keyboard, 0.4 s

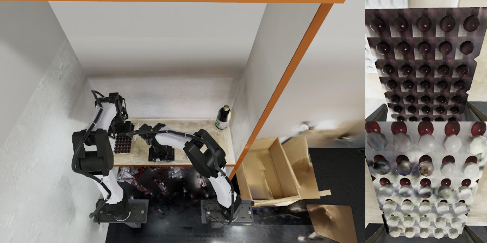R -94 915 397, 1 100 -2, 100 -1 4, 75. L -285 839 483, 0 100 -2, 100 1 3, 78. Camera 1310, 0 82 57, 100 -1 0

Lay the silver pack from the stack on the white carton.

R> d3 r33 w1 x9 L> x11
